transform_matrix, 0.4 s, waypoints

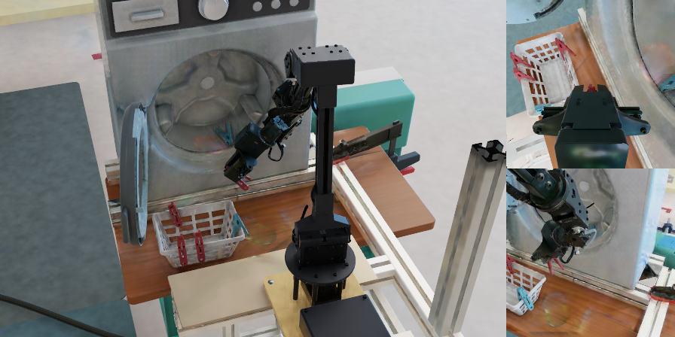R 287 54 124, 20 58 -79, 94 -35 -2, 18. Camera -645 296 915, 74 -22 -63, -29 -96 0
matrix: 0.285 0.938 0.197 0.287 0.739 -0.346 0.578 0.054 0.611 -0.019 -0.792 0.124; gripper: 0.018

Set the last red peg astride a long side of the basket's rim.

matrix: 0.034 0.988 0.150 0.277 0.514 -0.146 0.845 0.106 0.857 0.049 -0.513 0.124; gripper: 0.011
